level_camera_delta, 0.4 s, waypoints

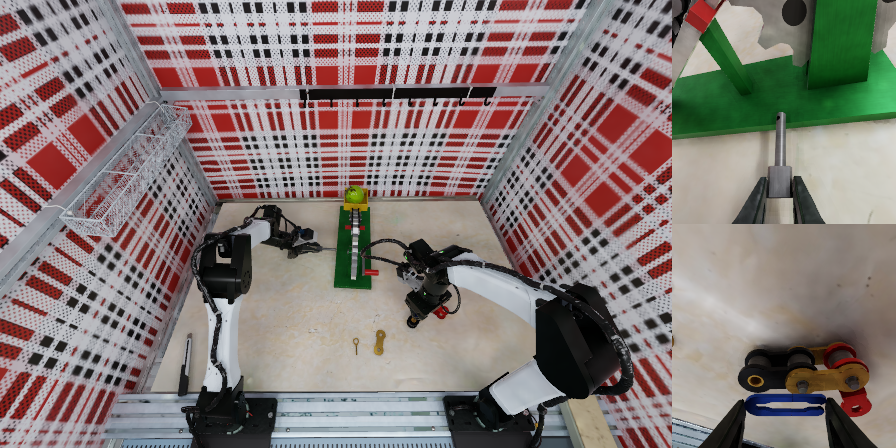R 240 738 292, 2 100 -4, 84 1 55, 56. L -79 759 524, 87 48 7, -6 25 -97, 18. Camera 806, -1 77 64, 100 1 0

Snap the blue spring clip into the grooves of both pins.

R510501508503490502485 L500500500500500500485
